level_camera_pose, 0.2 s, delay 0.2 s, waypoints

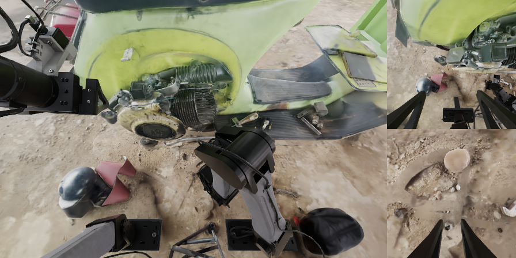R 112 711 134, 9 92 39, 99 -4 -14, 34. L -248 243 212, -1 88 48, 100 1 0, 92. Camera 747, 1 86 51, 100 -1 0
R528678283509592539599496486034 L438561303499588548600501500092

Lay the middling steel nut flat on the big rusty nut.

R526679281504592538600500490034
